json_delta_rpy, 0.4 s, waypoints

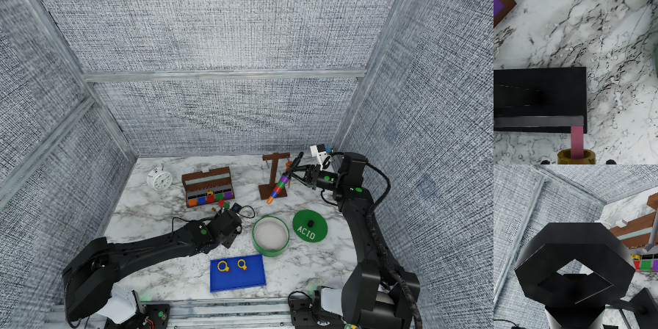R 359 -222 318, 45 88 -13, 36 -32 -88, 20. L 264 6 90, 53 -19 -83, -54 -82 -15, 34. Camera -61 -66 846, 66 -1 -76, -3 -100 -1

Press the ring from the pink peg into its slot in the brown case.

{"right": {"position": {"x": 0.4, "y": 0.4, "z": 0.1}, "rotation": {"roll": -0.2, "pitch": 0.1, "yaw": -0.5}, "grip": 0.00}, "left": {"position": {"x": -1.3, "y": -0.7, "z": 0.5}, "rotation": {"roll": -0.5, "pitch": -0.3, "yaw": -0.2}, "grip": 0.00}}
